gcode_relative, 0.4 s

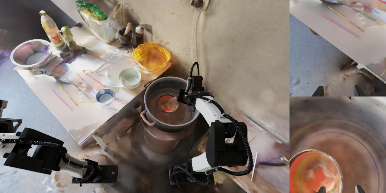R 378 -215 99, 53 7 -85, -19 -96 -20, 33. L 165 522 252, 70 -5 -71, -8 -100 -1, 34. Camera -90 10 877, 52 -1 -86, 0 -100 2

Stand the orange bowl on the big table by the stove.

T1 G91 G1 X0.1 Y-0.7 Z0.5 A0.0 B0.2 C0.3 S33.8
T2 G91 G1 X0.0 Y0.0 Z0.0 A0.0 B0.0 C0.0 S34.4
